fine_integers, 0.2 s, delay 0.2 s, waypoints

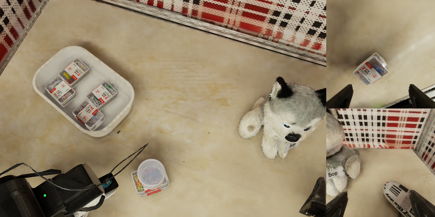R 381 -303 113, 98 -3 -21, -2 -100 4, 90. L 166 200 80, 13 0 -99, -62 -78 -8, 82. Camera 150 -1 782, 39 14 -91, 33 -94 0
38108,-30292,11298,24144,124,19418,9040,16568,20018,7983,-29149,10301,-1900,8182

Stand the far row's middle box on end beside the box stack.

38110,-30289,11313,24140,124,19427,9040,16592,18753,8383,-25011,16596,1240,7390
